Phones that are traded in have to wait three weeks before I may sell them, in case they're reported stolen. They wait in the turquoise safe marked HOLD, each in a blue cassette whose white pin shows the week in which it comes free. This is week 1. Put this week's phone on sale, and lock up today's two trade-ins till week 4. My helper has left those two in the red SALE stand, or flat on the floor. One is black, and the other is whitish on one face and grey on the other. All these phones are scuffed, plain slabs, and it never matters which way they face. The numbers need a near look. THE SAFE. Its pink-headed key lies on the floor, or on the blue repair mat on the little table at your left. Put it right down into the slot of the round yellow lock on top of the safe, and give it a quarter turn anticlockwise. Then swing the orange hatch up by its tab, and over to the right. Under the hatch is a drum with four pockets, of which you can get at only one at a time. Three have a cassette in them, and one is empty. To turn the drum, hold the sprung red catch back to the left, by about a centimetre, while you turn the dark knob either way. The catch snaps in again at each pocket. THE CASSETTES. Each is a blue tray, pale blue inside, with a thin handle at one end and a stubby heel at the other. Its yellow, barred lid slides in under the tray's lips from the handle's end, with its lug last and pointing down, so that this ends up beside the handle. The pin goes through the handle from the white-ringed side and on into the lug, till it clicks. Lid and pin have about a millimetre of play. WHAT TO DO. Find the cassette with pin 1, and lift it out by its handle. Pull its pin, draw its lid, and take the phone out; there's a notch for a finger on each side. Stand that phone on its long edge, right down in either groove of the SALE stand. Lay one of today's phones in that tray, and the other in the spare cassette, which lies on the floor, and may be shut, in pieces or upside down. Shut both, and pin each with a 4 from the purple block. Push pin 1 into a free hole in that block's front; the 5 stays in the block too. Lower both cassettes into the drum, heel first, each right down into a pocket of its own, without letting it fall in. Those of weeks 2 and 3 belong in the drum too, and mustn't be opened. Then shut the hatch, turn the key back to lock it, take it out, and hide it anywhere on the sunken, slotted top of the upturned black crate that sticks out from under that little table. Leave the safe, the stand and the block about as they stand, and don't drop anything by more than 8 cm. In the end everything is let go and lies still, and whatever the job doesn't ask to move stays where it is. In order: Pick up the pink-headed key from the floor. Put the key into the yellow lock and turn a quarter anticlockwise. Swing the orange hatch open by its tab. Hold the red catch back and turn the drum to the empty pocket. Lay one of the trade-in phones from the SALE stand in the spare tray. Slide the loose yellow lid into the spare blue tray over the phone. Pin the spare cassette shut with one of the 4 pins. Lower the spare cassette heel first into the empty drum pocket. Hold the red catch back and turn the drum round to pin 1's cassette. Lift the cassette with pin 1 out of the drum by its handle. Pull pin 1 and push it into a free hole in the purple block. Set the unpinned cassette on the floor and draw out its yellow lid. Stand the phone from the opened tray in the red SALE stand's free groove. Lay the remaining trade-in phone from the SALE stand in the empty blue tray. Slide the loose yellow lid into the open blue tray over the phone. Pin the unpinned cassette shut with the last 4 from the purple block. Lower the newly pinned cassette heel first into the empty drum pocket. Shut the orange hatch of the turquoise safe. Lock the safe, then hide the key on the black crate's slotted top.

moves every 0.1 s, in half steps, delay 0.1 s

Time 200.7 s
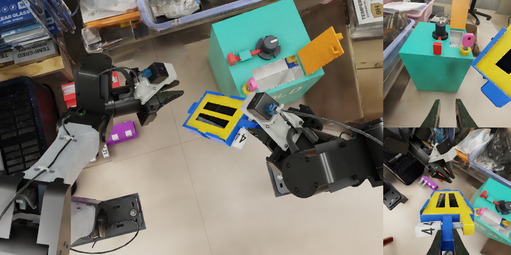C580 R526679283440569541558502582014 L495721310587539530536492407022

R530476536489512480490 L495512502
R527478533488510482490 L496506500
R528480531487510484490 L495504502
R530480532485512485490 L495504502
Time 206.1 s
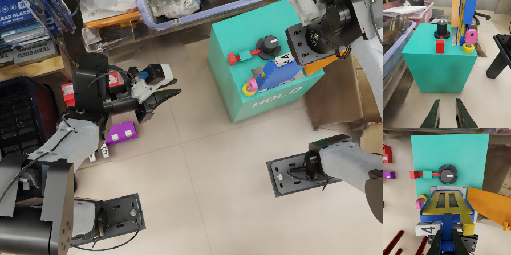C580 R550695320485598512593510536014 L494723311588537530534495406022

R504498502507502499490
R503494503508502497490
R501494503508502497490
R503492503505502498490
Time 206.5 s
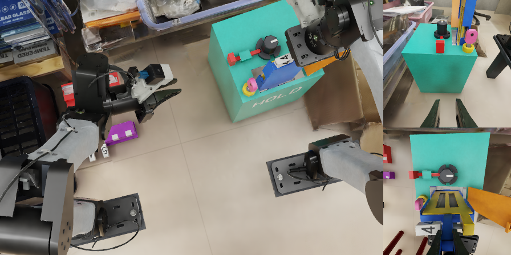C580 R550695319485598512593510536014 L494723311588537530534495406022

R504492502505502498490
R504494502505502498490
R503494503
R501496503
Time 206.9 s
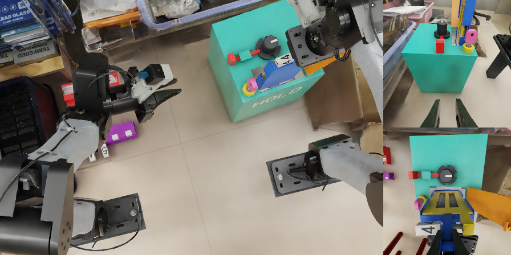C580 R550695319485598514593509535014 L494723311588537530534495406022

hold
R499506502
R499510502
R500514500
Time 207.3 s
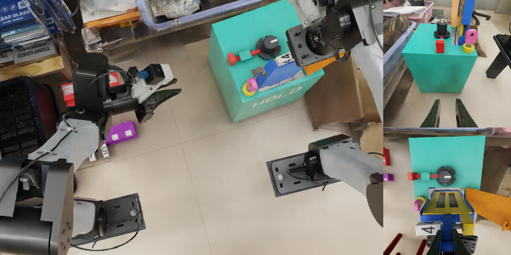C580 R550695320486598516593508535014 L494723311588537530534495406022

R503518497
R503518497
R503516497
R505514498
